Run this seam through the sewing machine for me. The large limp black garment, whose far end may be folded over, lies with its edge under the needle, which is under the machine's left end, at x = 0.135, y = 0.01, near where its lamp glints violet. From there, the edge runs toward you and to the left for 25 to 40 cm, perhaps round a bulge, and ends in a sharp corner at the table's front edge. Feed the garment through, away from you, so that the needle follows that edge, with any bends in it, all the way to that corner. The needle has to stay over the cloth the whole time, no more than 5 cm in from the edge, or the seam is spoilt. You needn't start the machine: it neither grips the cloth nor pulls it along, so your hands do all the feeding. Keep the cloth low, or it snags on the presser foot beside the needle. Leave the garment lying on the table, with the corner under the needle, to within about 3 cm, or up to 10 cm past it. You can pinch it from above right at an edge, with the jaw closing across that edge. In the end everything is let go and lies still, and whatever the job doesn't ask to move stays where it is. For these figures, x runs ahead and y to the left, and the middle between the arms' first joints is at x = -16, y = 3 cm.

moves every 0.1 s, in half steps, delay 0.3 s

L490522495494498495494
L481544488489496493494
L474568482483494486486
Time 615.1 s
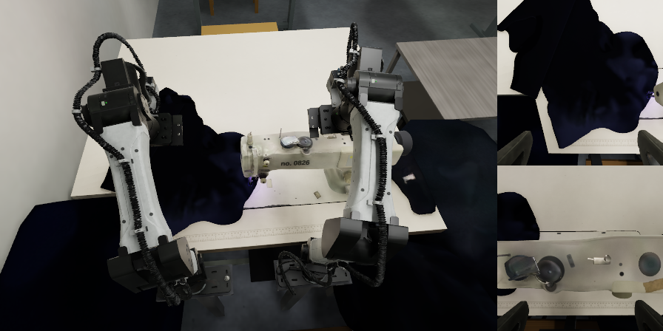C557 R553632364497589545600500508094 L447629355494586551600503507094

L471574483483496484489
L473572486487500485494
L475572490487500483488
L475574490487502483489
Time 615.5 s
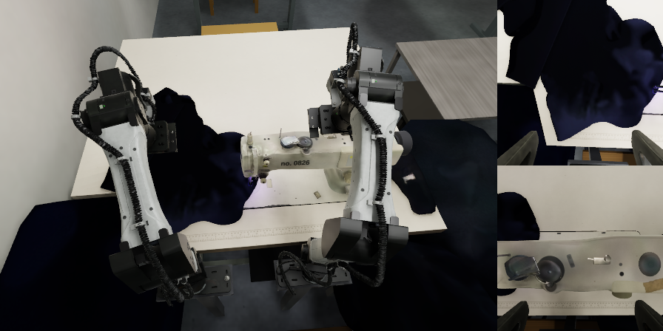C557 R553632364497589545600500508094 L443637352495590542599500512081

L475574492485502483495
L475576490485502483489
L475576490485500483489
L475576488486500481494
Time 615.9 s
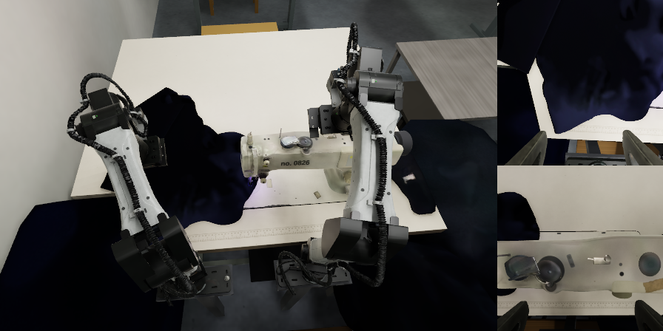C557 R553632364497589545600500508094 L438650348501595533598493517067

L475578486486500481488
L475578486486500481489
L477578484486500481494
L477578484486500481490
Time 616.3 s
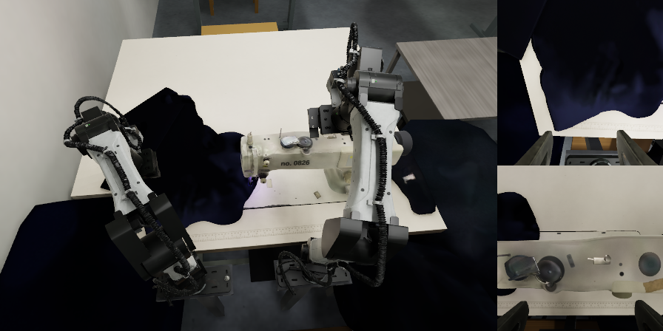C557 R553632364497589545600500508094 L432662345507597522597488522054

L478580482484498480490
L478580482484498480495
L478578480484498480500
L480570480484498480500
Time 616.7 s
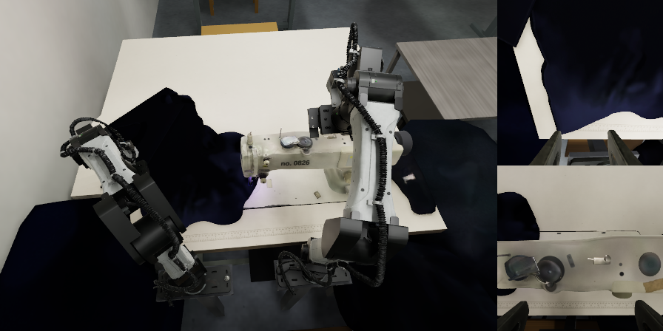C557 R553632364497589545600500508094 L427675342514598513595482527039

L484562478485500483500
L490550481487500485500
L494536481489500489500
L498530482489502489500
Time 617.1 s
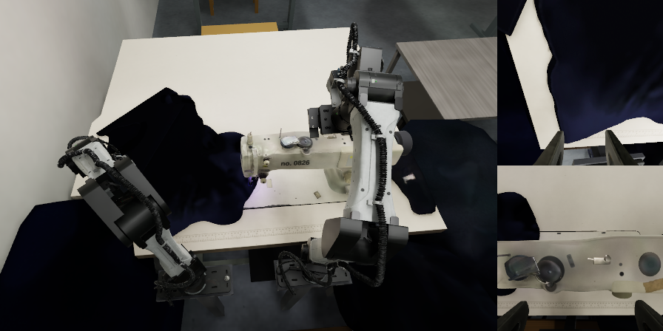C557 R553632364497589545600500508094 L422687340522597505592477532037

L500526482489502491500
L500524480489502491500
L498520480491500491500
L498518480491500491500
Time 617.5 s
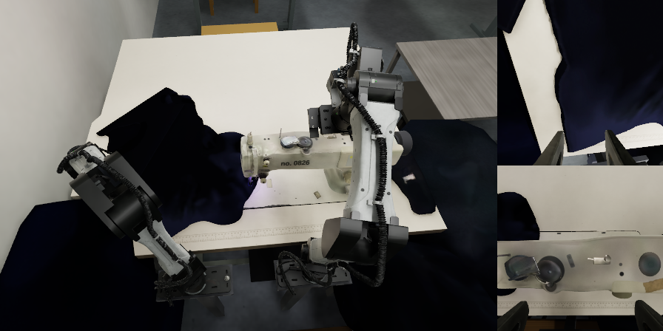C557 R553632364497589545600500508094 L419693339526596502591475534037

L500518480491500491500
L502518482489502491500
L501514484491502491500
L503508484493502493500
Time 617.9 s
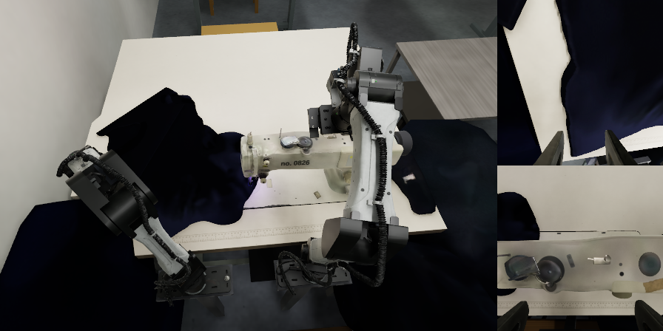C557 R553632364497589545600500508094 L418697338528596500590474536037

L503500486495502493500
L503498488494504495500
L505498488494504495500
L505498488495502493500
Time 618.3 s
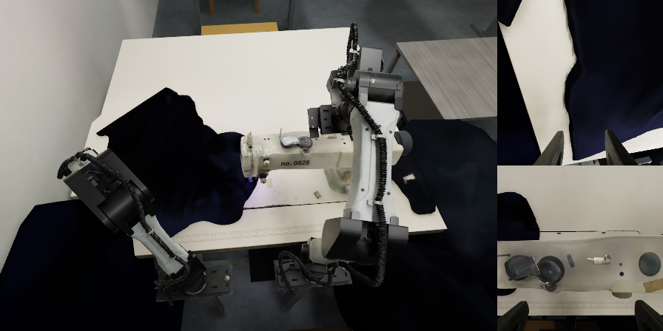C557 R553632364497589545600500508094 L418699337529596499589473537037

L505498488495502493500
L507496491495502493500
L507494493
L507494495
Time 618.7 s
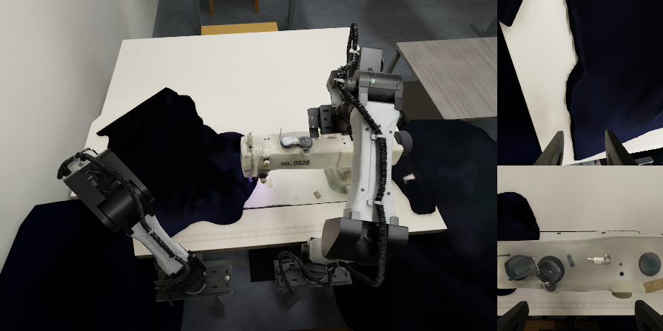C557 R553632364497589545600500508094 L418699337529596498589473536037

L506496497
L504498496
hold
hold
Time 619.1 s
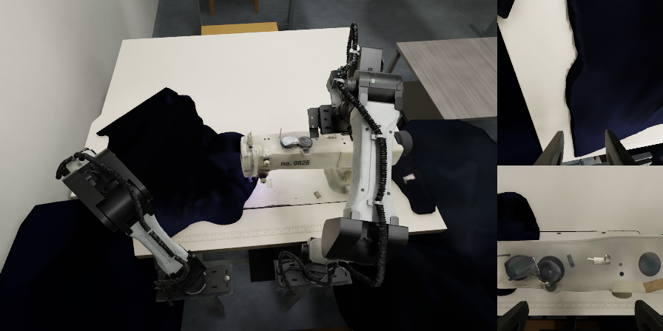C557 R553632364497589545600500508094 L418699336531595496589472536037

hold
hold
L498506500
L496512500
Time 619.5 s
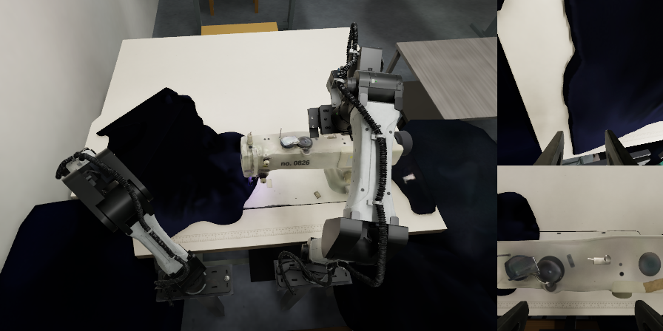C557 R553632364497589545600500508094 L418698336532595496589471536037

L494516497502498502500
L492520497
L490524497
L492528497
L496532498
L498534498
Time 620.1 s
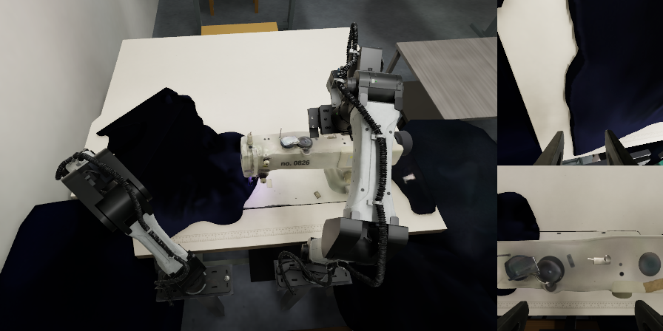C557 R553632364497589545600500508094 L418699335532594496589471536037

L500532498
L500532498
L500532498
L500528498
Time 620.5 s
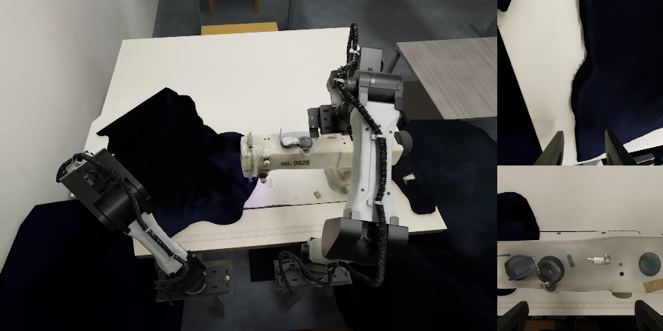C557 R553632364497589545600500508094 L417702335532595496589471536037

L500530498
L500532498
L500500500500500500500
hold
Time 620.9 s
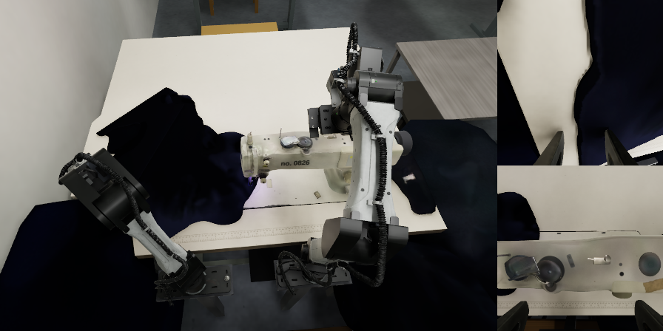C557 R553632364497589545600500508094 L417704335532595496589471536037

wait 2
L500508500500500500463
L502514500500500500463
L502518502500500500487
L502518502500500500492
L502516502500500500492
